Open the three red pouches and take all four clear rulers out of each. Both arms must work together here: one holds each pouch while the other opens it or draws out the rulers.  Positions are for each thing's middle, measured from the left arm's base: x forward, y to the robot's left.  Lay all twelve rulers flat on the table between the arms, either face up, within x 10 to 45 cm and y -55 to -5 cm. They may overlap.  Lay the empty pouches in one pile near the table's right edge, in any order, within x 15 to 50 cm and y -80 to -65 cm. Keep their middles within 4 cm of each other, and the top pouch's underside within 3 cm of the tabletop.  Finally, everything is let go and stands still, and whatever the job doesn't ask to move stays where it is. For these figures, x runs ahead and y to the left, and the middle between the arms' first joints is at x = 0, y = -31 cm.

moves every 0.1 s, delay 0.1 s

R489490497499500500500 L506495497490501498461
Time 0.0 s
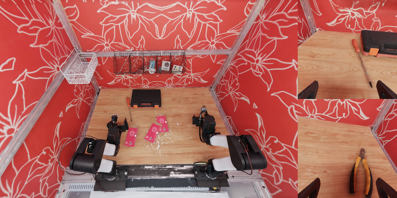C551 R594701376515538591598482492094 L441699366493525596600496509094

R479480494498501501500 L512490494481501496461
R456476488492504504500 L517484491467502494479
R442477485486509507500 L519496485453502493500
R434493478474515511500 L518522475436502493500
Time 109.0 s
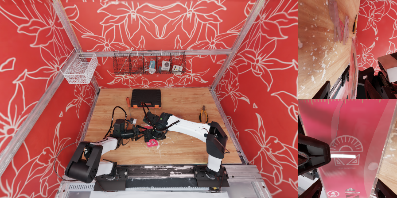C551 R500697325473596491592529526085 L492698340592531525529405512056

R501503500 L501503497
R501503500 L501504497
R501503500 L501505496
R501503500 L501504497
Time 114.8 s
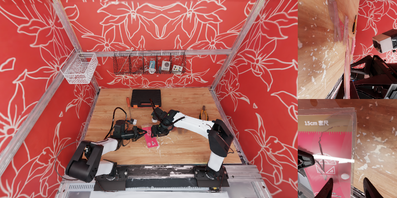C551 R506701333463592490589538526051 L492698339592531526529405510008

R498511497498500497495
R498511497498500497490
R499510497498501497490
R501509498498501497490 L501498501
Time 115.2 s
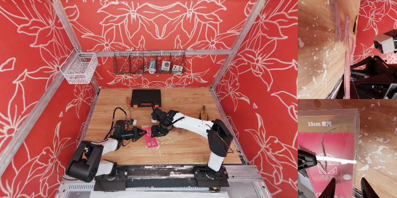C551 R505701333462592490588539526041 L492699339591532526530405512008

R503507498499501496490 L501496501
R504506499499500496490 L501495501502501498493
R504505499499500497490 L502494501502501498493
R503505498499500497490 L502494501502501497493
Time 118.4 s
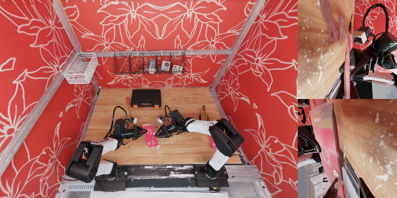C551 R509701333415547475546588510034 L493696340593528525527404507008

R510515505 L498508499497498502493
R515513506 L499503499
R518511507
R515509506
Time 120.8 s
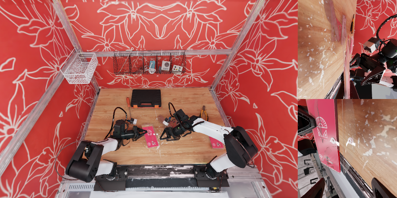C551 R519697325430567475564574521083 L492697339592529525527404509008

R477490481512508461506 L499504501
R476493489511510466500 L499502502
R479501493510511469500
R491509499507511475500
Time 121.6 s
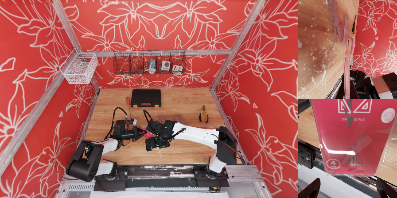C551 R504697312472595487591531528093 L492699339592530526529405510008

R501493508504503499500
R499493507503503499500
R499492507503502500500
R499493506503502500500
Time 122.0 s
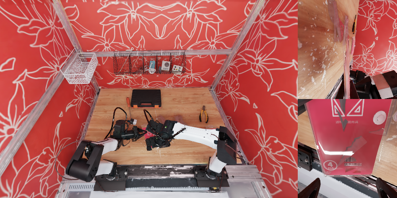C551 R504697313473596489592529527093 L492698339592530526529405510008

R500497504
R500499502
hold
hold
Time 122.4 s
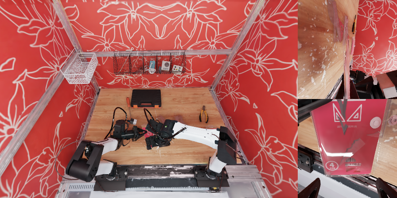C551 R504696314473596491592528526093 L492698339592530526529405510008

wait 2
R498502499
R496505498500500501500
R496507497
R496509497
R498510498
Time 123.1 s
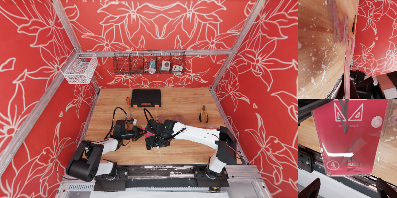C551 R504696314473596492592529526093 L492698339592530526529405510008

R500511498
R502511498
R502510498
R502509498
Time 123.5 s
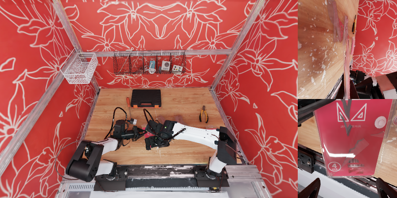C551 R503696313472596492592529526093 L492698339592530526529405510008

R501508498
R502508498
R501507498
R500504499
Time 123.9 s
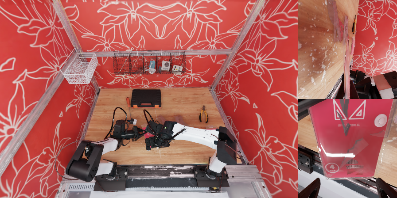C551 R503698313472596492592529526093 L492698339592530526529405510008

R499502500
hold
hold
hold
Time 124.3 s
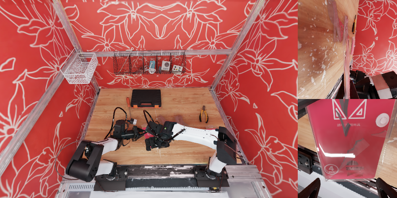C551 R503698313472596492592529526093 L492698339592530526529405510008

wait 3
R501500500499500499495
R501500500499500499495
R501500500499500499495
R501498500500500500495
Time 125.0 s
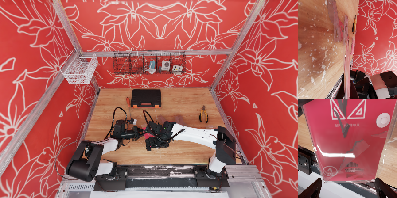C551 R503699313473596491592528526088 L492698339592530526529405510008

R501498500500500500495
R500498500500500500495
R500498500500500500495
R500497500500500500495
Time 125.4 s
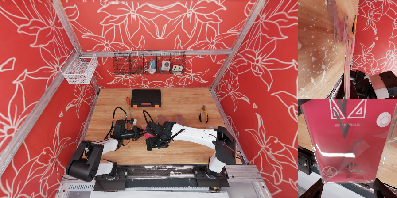C551 R503699313473596491592528526082 L492698340592530526529405510008

R500498500500500500495
R500498500500500500495
R500498500500500500495
R500498500500500500508
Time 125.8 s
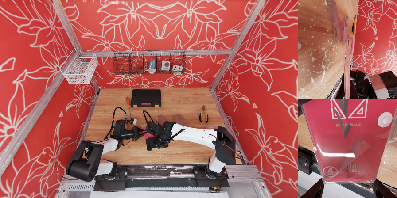C551 R503699313473596491592529526080 L492698340592530526529405510008

R500498500
hold
hold
hold
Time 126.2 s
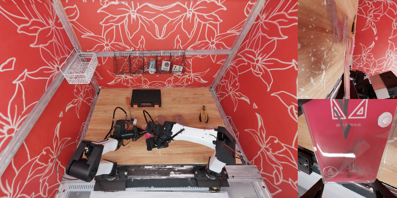C551 R503699313473596491592528526080 L492698340592530526528405510008

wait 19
L500501499500500500518
L500501499500500500518
L499501499499500500515
hold
hold
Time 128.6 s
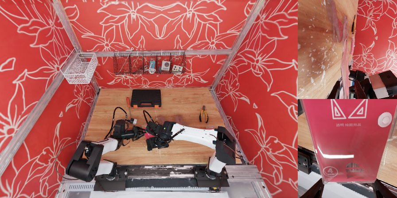C551 R504699313474596491593527526080 L492698339592530526529405509025

hold
R506502507503500502500 L500500499499500500531
R513505514506501503500 L500500499499500500531
R526514510507504501500 L500500499500500500516
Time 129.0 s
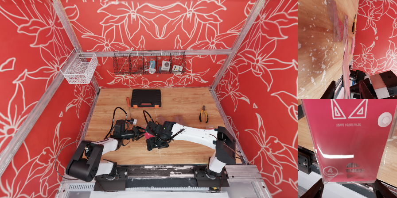C551 R504699313474596491592528526080 L492698339592530525529405510047

R537519507507508499500
R533525492506505499500
R525528482504502499500
R509527475500496503500
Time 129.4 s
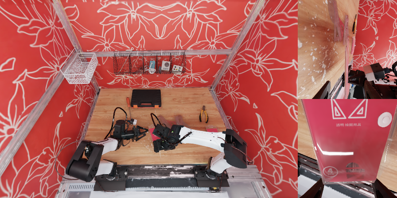C551 R515705312475597496594525524080 L492699339592531525529405510055

R496524470495491507500
R491508478491491517500
R492492484487492526500
R499479491486494533500
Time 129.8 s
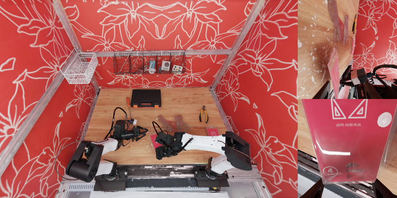C551 R518712304471595489591531528080 L492698339592530525529405510055

R505472497485495537500
R510473499487495538500
R512474500488495538500
R516481501490498535500
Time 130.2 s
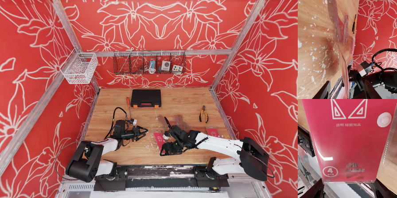C551 R522705306442579479576562520080 L492698339592530525529405510055

R519486503491500532500
R518493503492503524500
R515497503492505518500
R507495500493504512500
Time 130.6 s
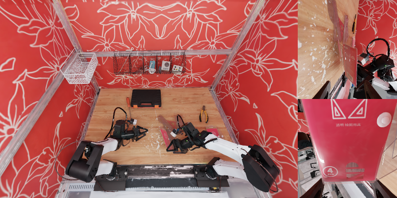C551 R530703310423560478560580507080 L492698339592530525529405510055

R504495497492504507500
R496489498495504504500
R490483502498505503500
R482480502501504503500
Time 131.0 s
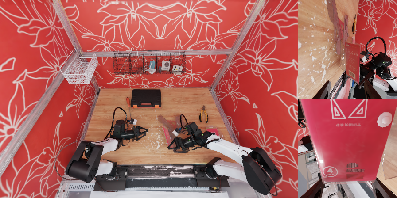C551 R531701311418554481555583501080 L492698339592530525529405509055

R474480503504503503500
R472485495503498502500
R474491487502494501500
R482495491501496501500
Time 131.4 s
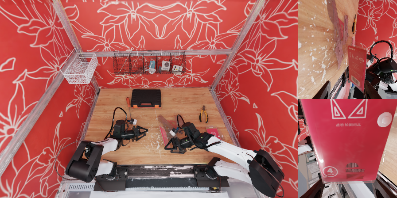C551 R524696308418554480554584503080 L492698339592530525529405509055

R490499497
R495500503
R496499504
R497499504
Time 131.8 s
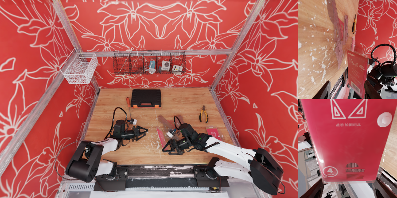C551 R522695306419554477555584505080 L492698339592530525529405509055

R497499503
R498500503
R498500502
hold
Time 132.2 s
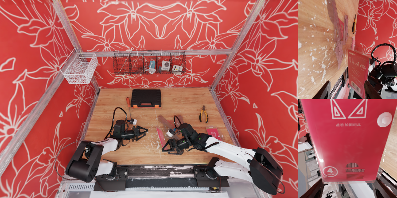C551 R521695307418554478554584505080 L492698339592530525529405509055

hold
hold
hold
hold
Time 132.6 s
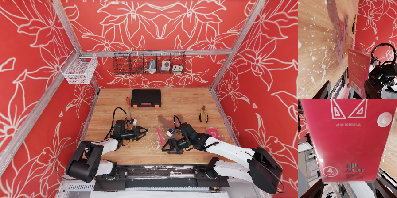C551 R521695307418553479553584505080 L492698339592530525529405509055

R514498501500500496504
R528495502501501493500
R549495504503502486500
R565496502504502480500
R579504498504501470500
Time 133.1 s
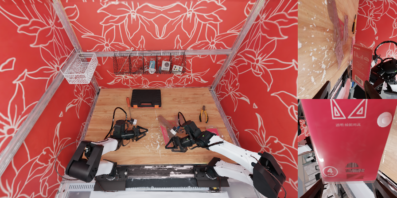C551 R529693311420559485559581505080 L492698339592530525529405509055

R588512492502501463500
R592516487501500458500
R595516484501500456500
R595516485501500455500
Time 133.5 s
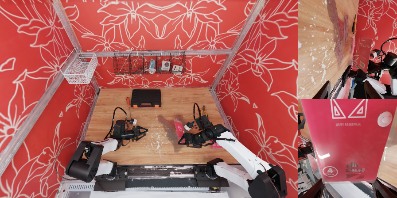C551 R552694317442581497581559503080 L492698339592530525529405509055

R595515487501501456500
R594515489500500459500
R593514491500500462500
R588515493499497471500
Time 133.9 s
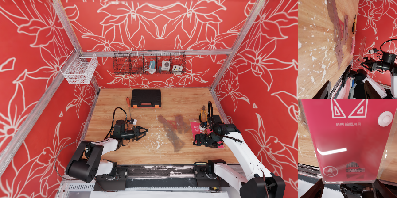C551 R580698319478597506597523497080 L492698339592530525529405509055

R581517493497495478500
R568521493495492487500
R555523495495489493500
R537525496496489497500
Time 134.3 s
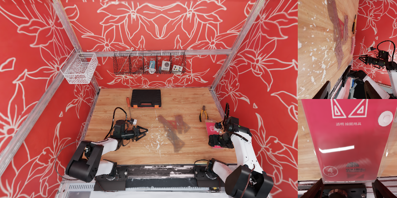C551 R606702319499600508600502490080 L492698339592530525529405509055

R524525497498490498500
R510517496499491499500
R502510495498493500500
R499506494498496501500
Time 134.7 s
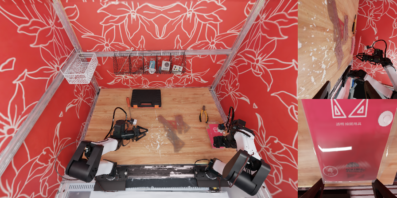C551 R615708320502600507600499497080 L492698339592530525529405509055

R496505492497498502500
R495505490496499502500
R494505489495499503500
R495504490496499502500
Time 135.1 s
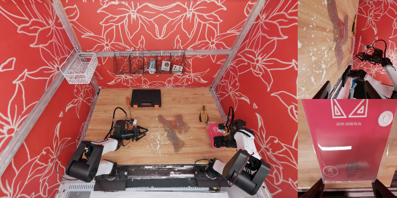C551 R615709321502600508600498499080 L492698339592530525529405509055

R496502492497500502500
R496501494497500502500
R497500496
R498500498
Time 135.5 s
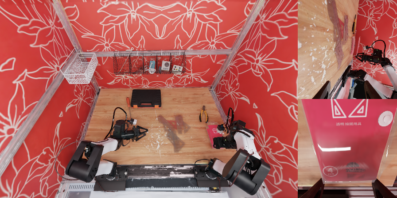C551 R614710319501600505600499500080 L492698339592530525529405509055

hold
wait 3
R504504504502500498500
R508509508503500497500
R508514507503500497500
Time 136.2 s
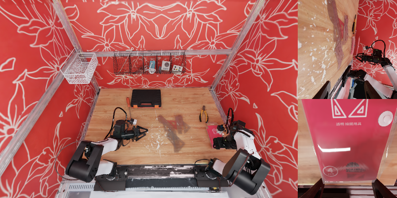C551 R614710319500600504600500500080 L492698339592530525529405509055

R507516506502500498500
R505515504502500498500
R504513504
R503511503
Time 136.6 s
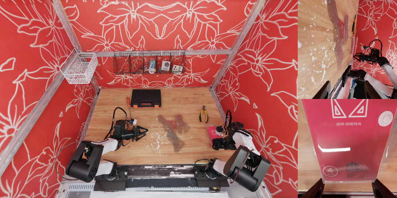C551 R614715318500600504600500500080 L492698339592530525529405509055

R503510502501500499500
R502508501
R501508499
R501508499
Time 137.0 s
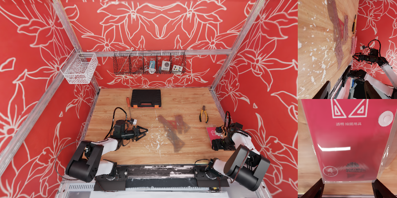C551 R614717318500600504600500500080 L492698339592530525529405509055

R501508499
R501507500
R500507499
R500507500
R501507500
R500506500
R500506500
R496504500
R492502500
R489503499
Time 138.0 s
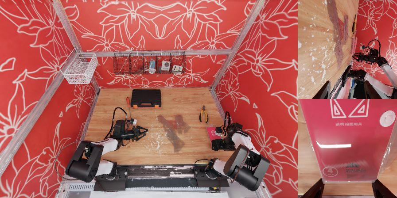C551 R614717318501600504600499501080 L492698339592530525529405509055

R487504500
R489504500
R492503501
R498500502
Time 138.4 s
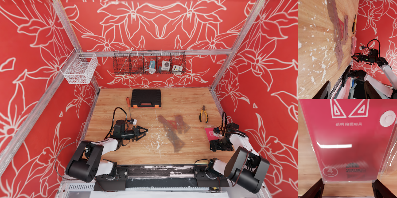C551 R611718318501600503600499501080 L492698339592530525529405509055

R503498503
R508497503
R513497504
R515498505
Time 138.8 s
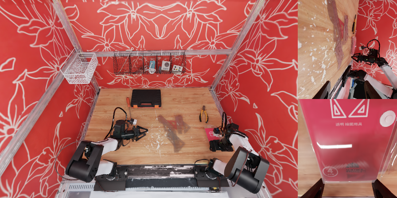C551 R611719317500600502600500499080 L492698339592530525529405509055

R515498507
R511498509503498499500
R508499509504498499500
R506498509504499499500
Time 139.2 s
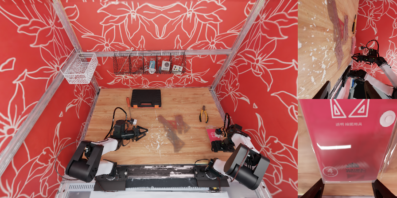C551 R614719316499600500600501499080 L492698339592530525529405509055

R506498509504499498500
R506498509504499498500
R506498509504500498500
R506498509504500498500
R505498508504500499500
